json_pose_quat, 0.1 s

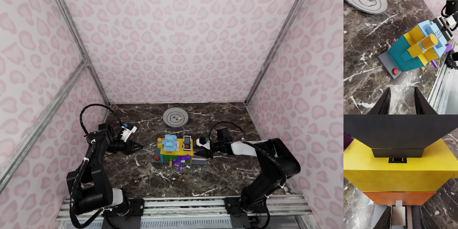R 273 -83 72, 8 88 -46, 100 -7 3, 35. L 252 233 169, 25 -78 -58, -59 -59 55, 35. Camera -140 64 874, 66 -1 -75, -2 -100 0
{"right": {"position": [0.273, -0.083, 0.072], "rotation": [0.345, -0.621, -0.587, -0.389], "gripper": 0.035}, "left": {"position": [0.252, 0.233, 0.169], "rotation": [0.388, 0.858, -0.229, 0.249], "gripper": 0.035}}

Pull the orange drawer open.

{"right": {"position": [0.269, -0.081, 0.055], "rotation": [0.337, -0.640, -0.581, -0.373], "gripper": 0.036}, "left": {"gripper": 0.036}}
